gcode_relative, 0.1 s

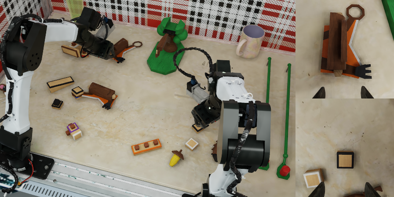R 270 -224 73, 17 20 -97, 77 -63 0, 53. L 502 195 54, 51 -27 -81, -28 -95 14, 50. Camera -397 -216 952, 62 17 -77, 27 -96 0

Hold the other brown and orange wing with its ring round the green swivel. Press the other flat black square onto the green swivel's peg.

T1 G91 G1 X-0.1 Y-0.4 Z0.0 A0.0 B0.1 C-0.4 S53.2
T2 G91 G1 X-0.5 Y-0.3 Z-0.1 A0.0 B0.0 C0.0 S50.2
